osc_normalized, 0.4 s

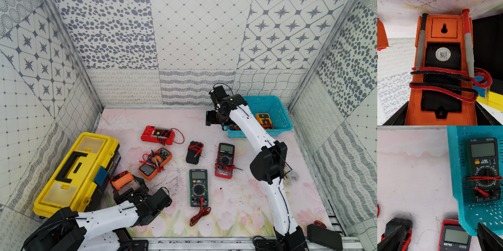R 514 -104 147, 41 -3 -91, -4 -100 2, 92. L 220 309 118, 75 64 -16, -64 77 5, 77. Camera -104 56 889, 63 -1 -78, -1 -100 1

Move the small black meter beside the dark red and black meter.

[-0.182, 0.222, -0.032, 0.003, 0.032, -0.060, -1.00, 0.002, 0.011, -0.034, 0.007, 0.005, 0.001, 0.24]
